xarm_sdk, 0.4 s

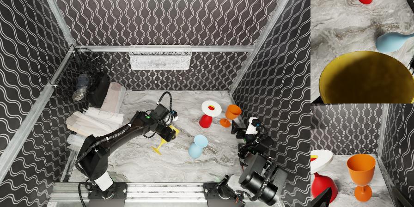R 324 -447 179, 100 -3 -10, -3 -100 -2, 95. L 259 -21 172, 14 -53 -83, -75 -61 27, 77. Camera -120 56 908, 63 0 -78, 0 -100 0
right.set_servo_cartesian([323.5, -447.4, 179.3, -167.4, -84.3, -14.1])
right.set_gripper_position(840)
left.set_servo_cartesian([258.9, -20.7, 172.1, 162.2, -28.9, -41.9])
left.set_gripper_position(683)

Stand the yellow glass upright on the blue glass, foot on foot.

right.set_servo_cartesian([323.5, -447.4, 179.2, -166.8, -84.2, -14.7])
right.set_gripper_position(850)
left.set_servo_cartesian([253.4, -59.5, 250.6, 152.8, -50.9, -48.9])
left.set_gripper_position(322)
